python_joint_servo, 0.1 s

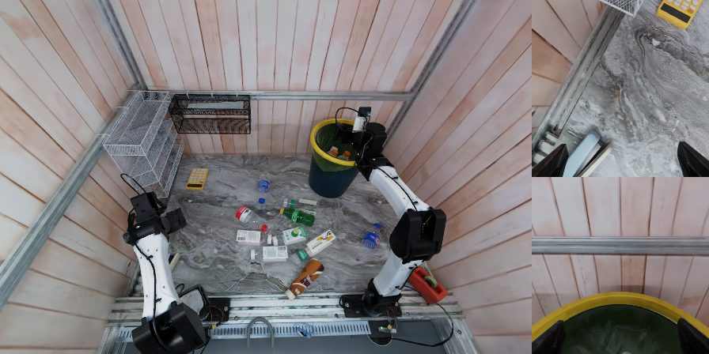R joints 6 104 93 7 3 0, 576 -266 361, 100 3 -7, 3 -100 -1, 90. L joints 28 62 57 -54 1 1, 243 428 181, 48 23 -85, 45 -89 2, 90. Camera -110 87 895, 62 -2 -78, -3 -100 1
right.servo_j([0.096, 1.823, 1.624, 0.128, 0.049, 0.003])
right.gripper.move(0.090)
left.servo_j([0.484, 1.074, 1.003, -0.940, 0.014, 0.015])
left.gripper.move(0.090)

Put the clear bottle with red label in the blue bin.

right.servo_j([0.109, 1.649, 1.489, 0.074, 0.054, -0.009])
left.gripper.move(0.091)
